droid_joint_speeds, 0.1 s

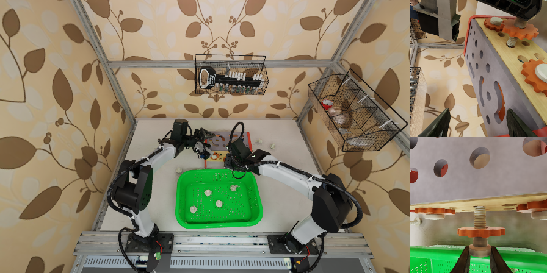R joints 41 94 70 -34 7 49, 326 -48 129, 47 26 -84, -8 -94 -33, 24. L joints -18 102 71 -2 46 108, 418 42 194, 34 -86 -39, -25 32 -92, 67. Camera -112 57 875, 63 2 -77, 1 -100 -1

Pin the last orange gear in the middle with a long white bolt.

[0.00, 0.00, 0.00, -0.08, -0.03, -0.01, 1.00, 0.01, 0.00, -0.04, 0.08, 0.03, -0.03, 0.28]
